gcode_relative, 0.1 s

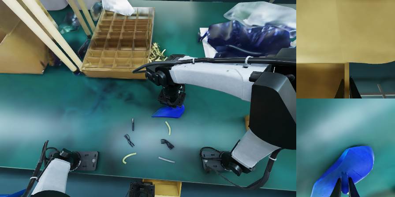R 228 -107 39, -11 -21 -97, -41 -88 23, 9. L -111 31 -101, 9 1 -100, 6 100 2, 6. Camera 39 -2 570, 39 1 -92, 0 -100 -1

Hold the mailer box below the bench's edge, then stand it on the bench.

T1 G91 G1 X0.4 Y0.1 Z0.2 A0.0 B0.0 C0.0 S0.0
T2 G91 G1 X0.0 Y0.0 Z0.0 A0.0 B0.0 C0.0 S2.2
